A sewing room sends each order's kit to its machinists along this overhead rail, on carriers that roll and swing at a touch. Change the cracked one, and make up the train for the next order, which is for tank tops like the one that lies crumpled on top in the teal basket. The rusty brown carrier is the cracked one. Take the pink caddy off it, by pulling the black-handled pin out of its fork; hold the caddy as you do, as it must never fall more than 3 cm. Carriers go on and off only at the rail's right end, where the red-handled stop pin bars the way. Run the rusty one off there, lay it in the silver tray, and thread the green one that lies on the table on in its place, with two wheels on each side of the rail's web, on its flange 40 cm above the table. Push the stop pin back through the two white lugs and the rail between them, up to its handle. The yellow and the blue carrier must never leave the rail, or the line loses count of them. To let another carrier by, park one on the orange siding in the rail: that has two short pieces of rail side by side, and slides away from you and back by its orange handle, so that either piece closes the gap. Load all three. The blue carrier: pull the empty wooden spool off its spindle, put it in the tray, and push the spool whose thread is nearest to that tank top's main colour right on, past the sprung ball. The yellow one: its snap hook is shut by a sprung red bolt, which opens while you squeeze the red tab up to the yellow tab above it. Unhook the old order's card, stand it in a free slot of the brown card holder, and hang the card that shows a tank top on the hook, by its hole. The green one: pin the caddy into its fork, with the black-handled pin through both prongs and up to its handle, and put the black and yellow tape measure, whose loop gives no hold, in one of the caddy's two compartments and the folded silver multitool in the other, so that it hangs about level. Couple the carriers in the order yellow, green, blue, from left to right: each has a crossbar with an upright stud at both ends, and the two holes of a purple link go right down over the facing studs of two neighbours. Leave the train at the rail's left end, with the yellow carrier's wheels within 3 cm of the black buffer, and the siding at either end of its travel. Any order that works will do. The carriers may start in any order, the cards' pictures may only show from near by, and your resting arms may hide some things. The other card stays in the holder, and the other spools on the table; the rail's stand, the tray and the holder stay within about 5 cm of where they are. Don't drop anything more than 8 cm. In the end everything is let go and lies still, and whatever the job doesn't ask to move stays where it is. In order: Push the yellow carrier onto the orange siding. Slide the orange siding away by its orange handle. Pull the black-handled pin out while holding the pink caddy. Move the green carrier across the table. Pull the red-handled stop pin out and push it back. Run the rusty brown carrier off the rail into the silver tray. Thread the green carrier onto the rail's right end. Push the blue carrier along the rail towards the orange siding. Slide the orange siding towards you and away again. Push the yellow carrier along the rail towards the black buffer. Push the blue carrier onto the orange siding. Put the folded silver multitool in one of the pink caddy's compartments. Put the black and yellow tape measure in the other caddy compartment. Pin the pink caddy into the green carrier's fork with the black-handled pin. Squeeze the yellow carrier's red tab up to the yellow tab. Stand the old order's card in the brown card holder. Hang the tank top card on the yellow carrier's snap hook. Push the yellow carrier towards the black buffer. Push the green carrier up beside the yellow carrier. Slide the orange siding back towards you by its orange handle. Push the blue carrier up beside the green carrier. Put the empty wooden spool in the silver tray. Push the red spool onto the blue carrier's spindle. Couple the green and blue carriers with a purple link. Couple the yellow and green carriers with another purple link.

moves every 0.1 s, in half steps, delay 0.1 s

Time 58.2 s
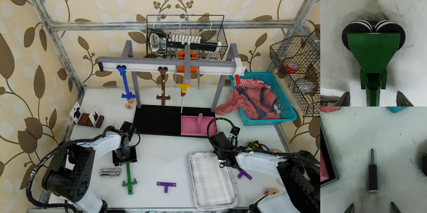C550 R574715362534571562587502451040 L453722343500600501598500522054

L498504496
L499502498
hold
L500500500500500500460
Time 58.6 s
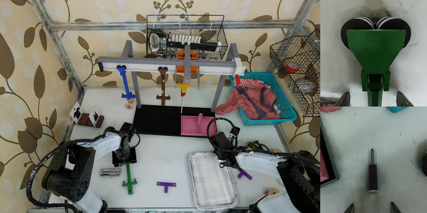C550 R574715362534571562587502451040 L453723343500600501598500522054

L500500500500500500460
L500500500500500500464
L500500500500500500485
L498500501500500500487
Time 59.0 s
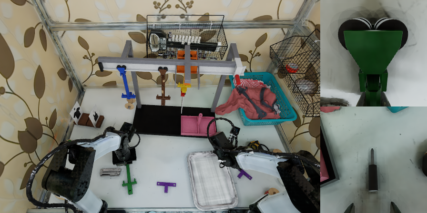C550 R574715362534571562587502451040 L453723343500600501598500522014

L498500501500500500487
L500500500498500501487
L500500500
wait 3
L501484502
L503470501
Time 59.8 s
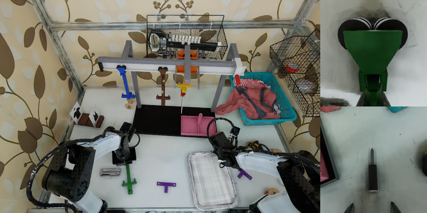C550 R574715362534571562587502451040 L453723343500600501598500522014

L513448498501508502490
L522428496503514501490
L558436492504538500490
L588452484504558500490
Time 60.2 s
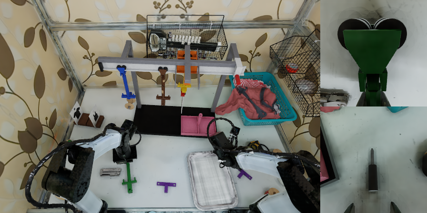C550 R574715362534571562587502451040 L456717344500600500599500515014

L609474478502574499490
L611488477501578502490
L603496483501574502490
L596496487502568499490
